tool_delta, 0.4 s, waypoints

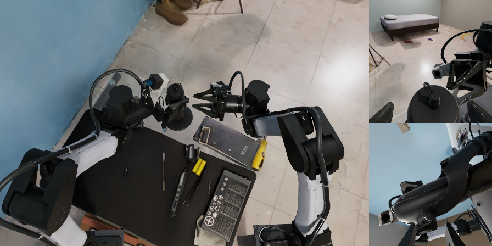R 30 734 403, -100 0 9, -4 90 -44, 34. L -40 689 409, 79 20 58, 59 -2 -80, 85. Camera 862, -1 91 41, 100 1 0

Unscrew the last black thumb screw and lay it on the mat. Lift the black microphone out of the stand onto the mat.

R500498518501502501500 L499501501501500500501
